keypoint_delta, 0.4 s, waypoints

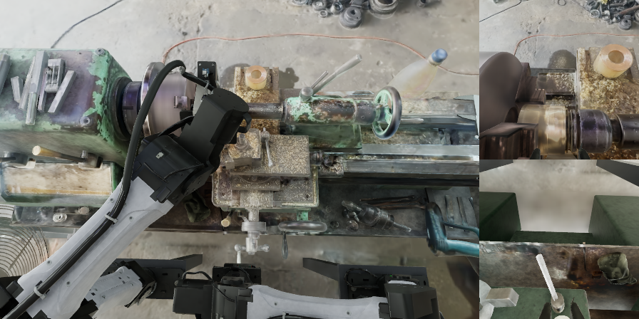R -14 715 -65, 3 99 17, -100 2 2, 12. L -63 530 264, 1 64 76, 100 1 -2, 24. Camera 1722, -2 96 28, 100 2 0

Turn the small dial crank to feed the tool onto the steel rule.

R548474499498503501473497503 L500500500496500500505501500
